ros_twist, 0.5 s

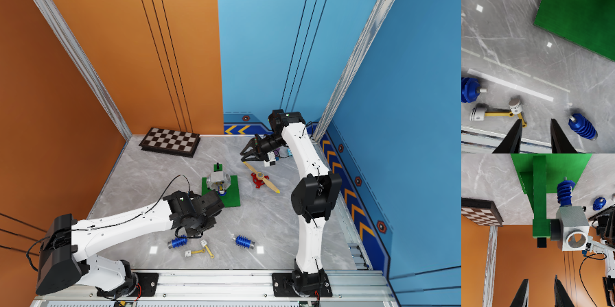R 397 -110 241, -6 80 -59, -100 -6 2, 27. L 174 40 106, 18 -10 -98, 40 -90 16, 31. Camera -54 -64 796, 64 1 -77, 0 -100 -1

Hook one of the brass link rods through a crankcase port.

right_twist: {linear: {x: 0.000, y: 0.000, z: 0.000}, angular: {x: 0.00, y: 0.00, z: 0.00}}
right_gripper: {position: 0.026}
left_twist: {linear: {x: -0.026, y: 0.013, z: -0.016}, angular: {x: -0.04, y: 0.35, z: 0.19}}
left_gripper: {position: 0.032}
